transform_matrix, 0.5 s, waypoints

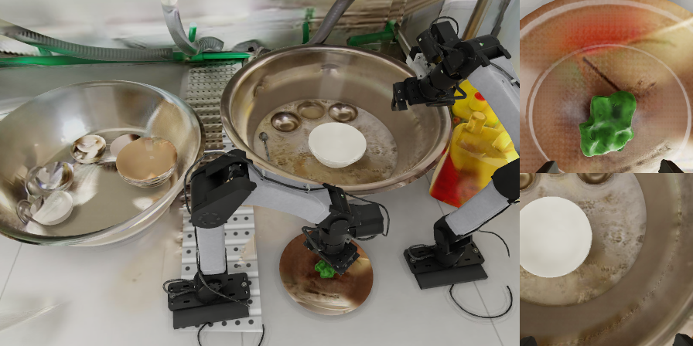R 280 -252 315, 48 0 -87, 0 -100 -1, 92. L 12 6 75, 10 -12 -99, -82 -58 -1, 70. Camera -436 254 944, 65 -11 -75, -16 -99 0
right matrix: 0.875 -0.002 0.484 0.280 -0.005 -1.000 0.004 -0.252 0.484 -0.006 -0.875 0.315; gripper: 0.092
left matrix: 0.570 -0.815 0.103 0.012 -0.806 -0.579 -0.121 0.006 0.158 -0.014 -0.987 0.075; gripper: 0.070

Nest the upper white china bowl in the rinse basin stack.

left matrix: 0.571 -0.815 0.099 0.010 -0.806 -0.579 -0.124 0.007 0.158 -0.009 -0.987 0.085
